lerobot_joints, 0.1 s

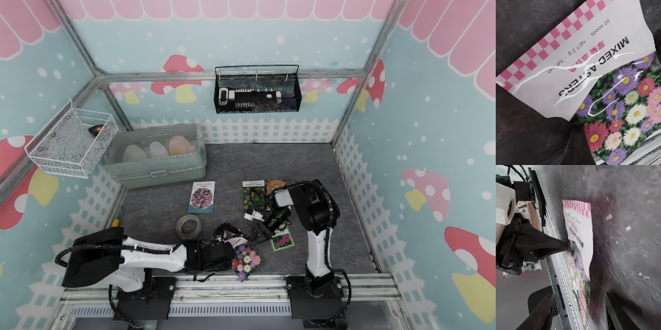R joints 23 116 54 -56 -60 -31, 157 -83 36, -55 71 -44, 25 -36 -90, 50. L joints -77 86 34 -13 -8 -75, 92 16 15, 22 -38 -90, -3 -92 38, 0. Camera -119 -58 889, 62 -1 -78, -1 -100 0
{"right_j1.pos": 22.6, "right_j2.pos": 115.7, "right_j3.pos": 53.7, "right_j4.pos": -56.2, "right_j5.pos": -60.3, "right_j6.pos": -31.0, "right_grip.pos": 52, "left_j1.pos": -77.4, "left_j2.pos": 85.7, "left_j3.pos": 34.1, "left_j4.pos": -12.9, "left_j5.pos": -7.9, "left_j6.pos": -74.9, "left_grip.pos": 0}

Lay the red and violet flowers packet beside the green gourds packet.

{"right_j1.pos": 23.8, "right_j2.pos": 115.0, "right_j3.pos": 53.0, "right_j4.pos": -52.9, "right_j5.pos": -61.0, "right_j6.pos": -28.2, "right_grip.pos": 53, "left_j1.pos": -77.4, "left_j2.pos": 86.9, "left_j3.pos": 34.4, "left_j4.pos": -14.2, "left_j5.pos": -7.4, "left_j6.pos": -75.1, "left_grip.pos": 0}
